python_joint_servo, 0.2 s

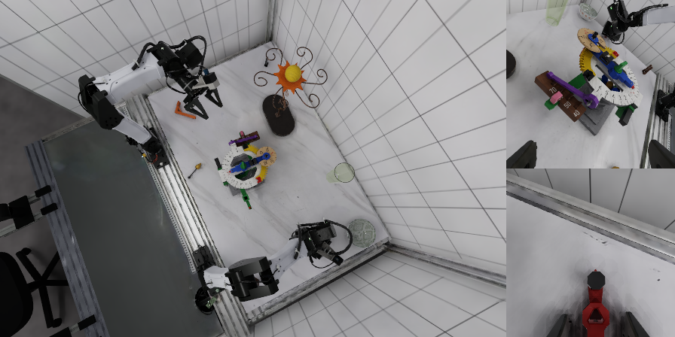R joints -5 126 84 -20 37 51, 479 -452 15, 30 -64 -71, -91 -42 -1, 45. L joints 16 89 77 -72 65 51, 318 232 245, 28 -86 -42, -74 -48 47, 90. Camera 297 -149 976, 8 16 -98, 89 -45 0
right.servo_j([-0.090, 2.199, 1.461, -0.341, 0.651, 0.894])
right.gripper.move(0.045)
left.servo_j([0.272, 1.554, 1.351, -1.249, 1.140, 0.889])
left.gripper.move(0.090)

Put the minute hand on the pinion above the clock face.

right.servo_j([-0.093, 2.202, 1.468, -0.342, 0.654, 0.894])
right.gripper.move(0.046)
